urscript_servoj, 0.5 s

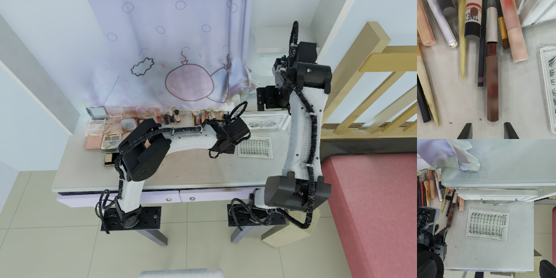R joints -12 77 98 -83 -6 -11, 278 -269 302, 48 1 -88, 2 -100 0, 94. L joints -60 113 79 -36 -21 -43, 275 -118 50, 46 -9 -88, -22 -98 -1, 29. Camera -176 -39 835, 52 -3 -85, -3 -100 1
servoj([-0.2110, 1.3421, 1.7028, -1.4467, -0.1123, -0.2004]) # right
rq_move(0) # right
servoj([-1.0393, 1.9755, 1.3777, -0.6238, -0.3604, -0.7490]) # left
rq_move(177) # left

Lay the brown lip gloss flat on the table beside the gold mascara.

servoj([-1.0302, 1.9924, 1.4094, -0.6228, -0.3644, -0.7318]) # left
rq_move(180) # left
